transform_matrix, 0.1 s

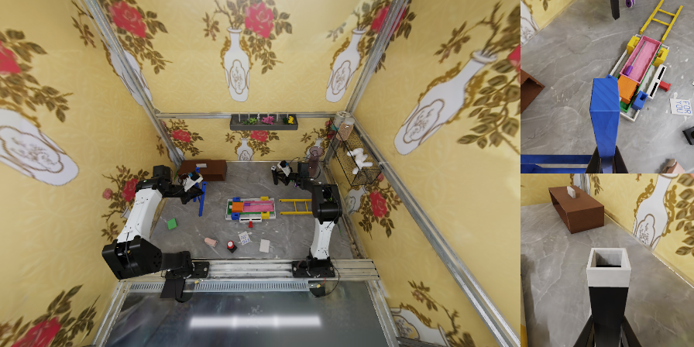R 500 -158 138, 48 81 -35, 87 -50 3, 22. L 293 245 253, 38 -63 -67, -85 -52 0, 10. Camera -134 -53 893, 65 0 -76, 0 -100 -1
right matrix: 0.150 0.866 0.477 0.500 0.316 -0.499 0.807 -0.158 0.937 0.030 -0.349 0.138; gripper: 0.022
left matrix: 0.354 -0.853 0.385 0.293 -0.572 -0.523 -0.632 0.245 0.740 0.004 -0.672 0.253; gripper: 0.010

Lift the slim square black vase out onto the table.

right matrix: 0.071 0.871 0.487 0.514 0.157 -0.492 0.856 -0.168 0.985 0.016 -0.172 0.139; gripper: 0.000
left gripper: 0.000
